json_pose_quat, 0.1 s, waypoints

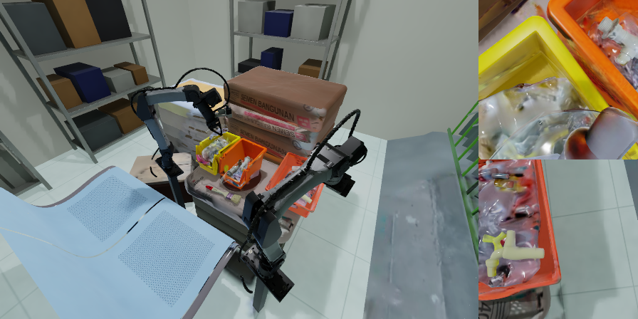R 286 -411 297, 55 13 -82, 13 -99 -8, 92. L 258 202 230, 33 -33 -89, -51 -85 12, 58. Camera -290 -566 841, 50 56 -66, 74 -67 0
{"right": {"position": [0.286, -0.411, 0.297], "rotation": [0.055, -0.953, -0.049, -0.294], "gripper": 0.092}, "left": {"position": [0.258, 0.202, 0.230], "rotation": [0.120, 0.939, -0.246, 0.207], "gripper": 0.058}}

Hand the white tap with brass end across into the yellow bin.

{"right": {"position": [0.280, -0.436, 0.294], "rotation": [0.016, -0.968, -0.016, -0.249], "gripper": 0.093}, "left": {"position": [0.246, 0.220, 0.218], "rotation": [0.068, 0.964, -0.206, 0.153], "gripper": 0.017}}
